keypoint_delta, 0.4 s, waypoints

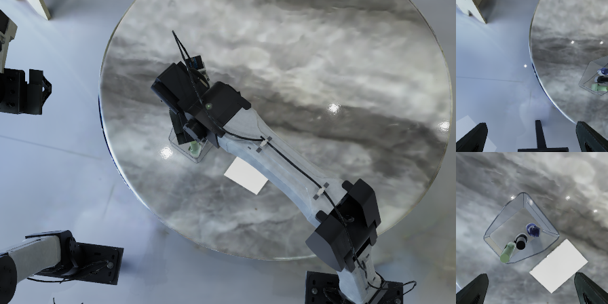R -36 780 307, -1 92 39, 97 -9 24, 91. L -350 631 306, 7 88 48, 99 0 -14, 92. Camera 957, 0 96 29, 100 0 0

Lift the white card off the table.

R507508454552491568562470482 L500500500
